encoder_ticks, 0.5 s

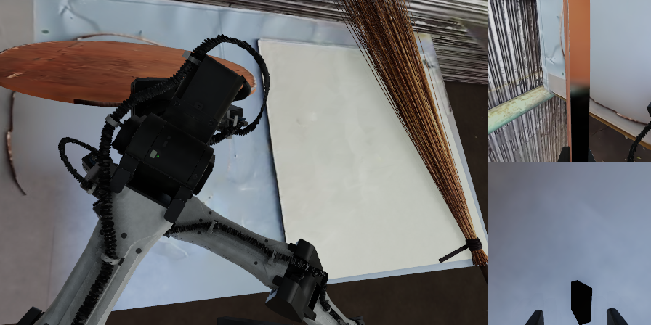R joints 56 146 130 -57 6 17, 332 158 32, 26 20 -95, 61 -79 0, 42. L joints -31 111 137 -81 -23 62, 410 125 340, 66 6 -75, -75 -4 -66, 7. Camera 147 203 871, 29 -36 -89, -11 -93 34
2682,3704,3532,1401,2113,2243,42,1693,3313,3609,1130,1786,2756,7

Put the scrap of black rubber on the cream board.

2674,3709,3489,1451,2111,2242,42,1693,3313,3609,1130,1786,2756,0
